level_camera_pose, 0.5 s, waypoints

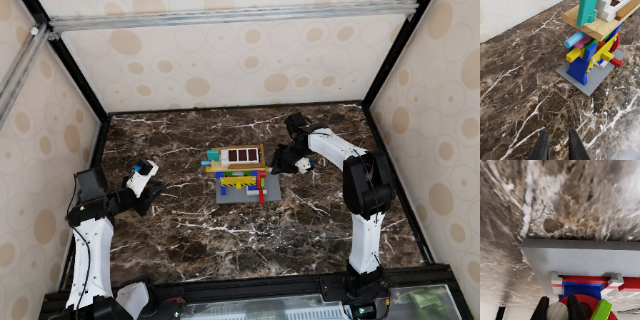R 121 869 518, -47 88 0, 5 2 -100, 15. L -233 726 376, 59 53 61, 72 0 -69, 19. Camera 927, 0 84 54, 100 0 0
R530717379453588500505502400015 L442681344559553561572500431019

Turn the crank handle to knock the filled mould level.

R532724369457590488506489401013 L442682344559553561572500431019
